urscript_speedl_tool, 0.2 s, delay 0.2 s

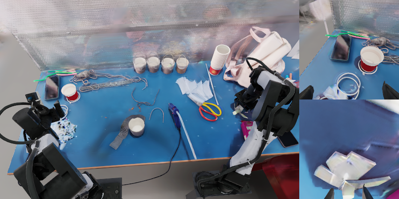R 442 802 459, -1 100 -2, 52 -2 -86, 34. L -453 674 405, -31 37 88, 94 -1 33, 88. Camera 828, -1 84 54, 100 1 0

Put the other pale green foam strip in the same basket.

speedl(in_tool([-0.001, 0.002, -0.002, 0.00, 0.00, 0.00]), a=5) # right
rq_move(159) # right
speedl(in_tool([0.000, 0.000, 0.000, 0.00, 0.00, 0.00]), a=5) # left
rq_move(12) # left
